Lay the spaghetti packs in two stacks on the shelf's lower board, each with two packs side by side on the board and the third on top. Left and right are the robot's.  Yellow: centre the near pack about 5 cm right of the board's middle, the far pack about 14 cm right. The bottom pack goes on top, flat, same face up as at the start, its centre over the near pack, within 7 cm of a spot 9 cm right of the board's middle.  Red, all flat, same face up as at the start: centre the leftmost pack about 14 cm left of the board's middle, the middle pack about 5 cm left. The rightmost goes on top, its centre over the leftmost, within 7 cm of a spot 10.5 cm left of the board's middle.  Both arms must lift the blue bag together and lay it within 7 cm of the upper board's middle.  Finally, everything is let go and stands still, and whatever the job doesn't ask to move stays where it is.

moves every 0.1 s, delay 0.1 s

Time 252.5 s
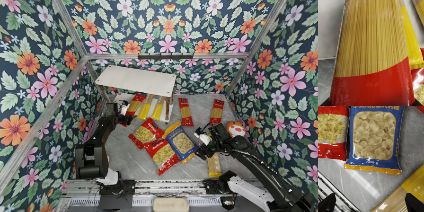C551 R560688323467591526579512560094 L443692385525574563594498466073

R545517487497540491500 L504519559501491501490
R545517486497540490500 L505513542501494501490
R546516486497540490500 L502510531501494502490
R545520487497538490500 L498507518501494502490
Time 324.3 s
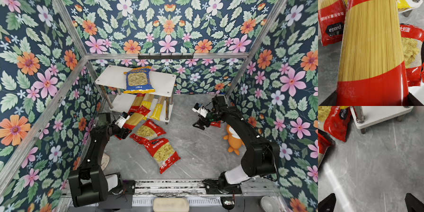C551 R562683370449580532560506580094 L444689360539574554582499443075

R556507539505540496500 L443500557501479499490
R557508538505540496500 L448506562500479499490
R558510538504541496500 L451510567499478500490
R560511538504541496500 L467518573498482500490
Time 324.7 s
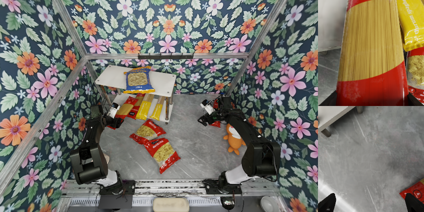C551 R576686378466581548584504553094 L428689379529572563591499460075

R561514538503541496500 L480522576498485501490
R562516537502542496500 L493522569499489502490
R563514537503542496500 L505520561499493502490
R563509539504542495500 L507514545500495502490
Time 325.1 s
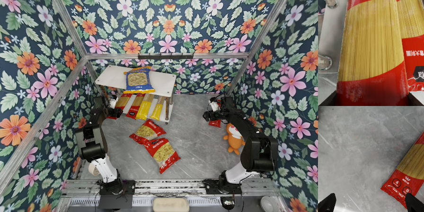C551 R591692386486583554598504520094 L422696401522573564596497471075

R565503541506542495500 L502509534500495502490
R564505539506541494500 L496505520500494503490
R563509536506541494500 L493503512500495503490
R552523527505533494500 L492503507500495503490
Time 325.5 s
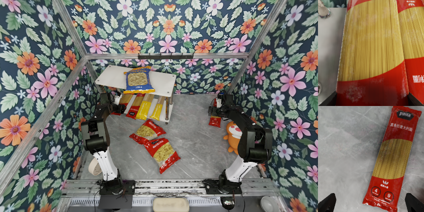C551 R606696396507584554599502484094 L425698410523573564596496471075

R543534521505526495500 L494503506500496503490
R531532513506518495500 L494503506500496503490
R524527509506512495500 L494503506500496503490
R520515507505509494500 L495503506500497503490
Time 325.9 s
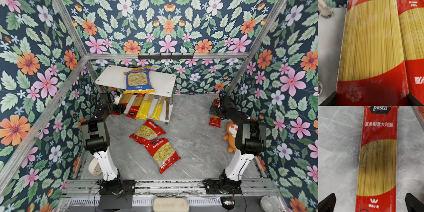C551 R613707400518584551593502464094 L425698411521573565596496473075

R518504509506507494500 L497502504500498502490
R517500508505506494500 L498501503
R516500506504505495500
R516501504503505495500
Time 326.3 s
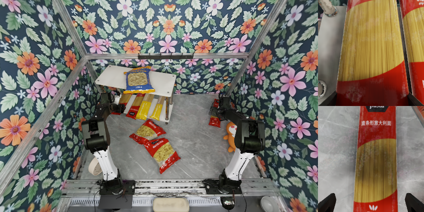C551 R614709401520583553592502462094 L423699412518574565597498475075

R515502503503505495500
R514502502502505495500
R509503501501503497500
R505501500
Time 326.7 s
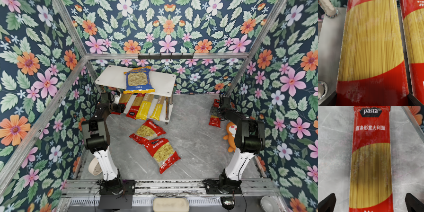C551 R617709402524581554591500459094 L423699412518574565597499475075

R502500500
hold
hold
hold
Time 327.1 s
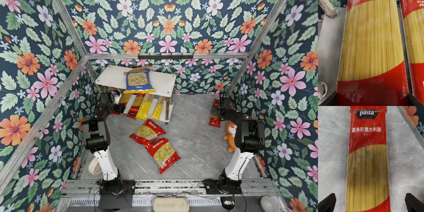C551 R618709402526580554591499458094 L423699412518574565597499475075

hold
R499507500 L502505502
R498514501 L503510506
R498522502 L504516509
R498526503 L504519511
R498525503 L502517510
R498523504 L501513510
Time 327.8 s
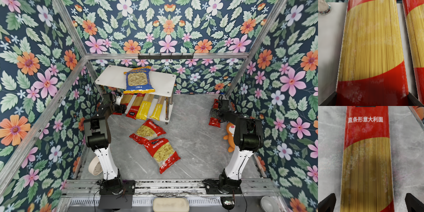C551 R618718401526581552591498458094 L425705415519574564596498474075

R498519505 L499507507
R498517505 L499507503
R499509504 L499507499
R499507501 L499507497
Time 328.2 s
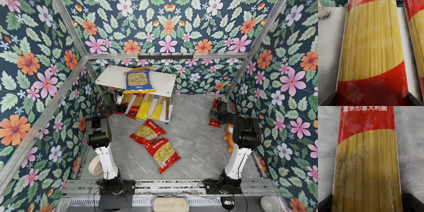C551 R618722403526580554591499457094 L425705417519572566596499474075

R498506498498499500460 L499507497498499501516
R497505498498498500460 L499507497498499501516
R498505497498499500460 L499507497498499500515
R497505497498499500460 L499514491494499500500
